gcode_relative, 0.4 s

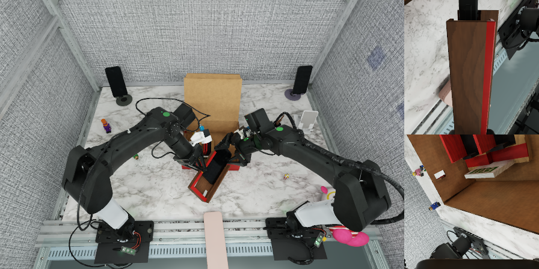R 233 -55 145, 5 75 -66, -39 -60 -70, 73. L 164 25 174, -39 -58 -71, -39 -60 70, 18. Camera -144 30 856, 55 -1 -84, -2 -100 0

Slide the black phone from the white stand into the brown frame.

T1 G91 G1 X0.4 Y-0.8 Z-2.2 A-0.7 B-0.3 C-0.2 S87.8
T2 G91 G1 X0.0 Y0.0 Z0.0 A0.0 B0.0 C0.0 S0.0
